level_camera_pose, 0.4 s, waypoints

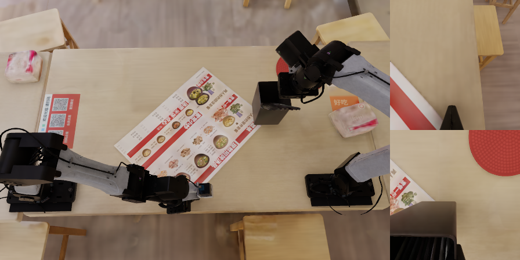R 271 786 438, -4 97 24, 100 3 2, 2. L 3 926 156, 65 76 1, 2 0 -100, 0. Camera 940, 0 93 38, 100 0 0
R568697359496597524600503502002 L501732289565576501502500400000

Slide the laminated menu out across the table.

R568696359497597524600503502000 L489733294561580502504500400000
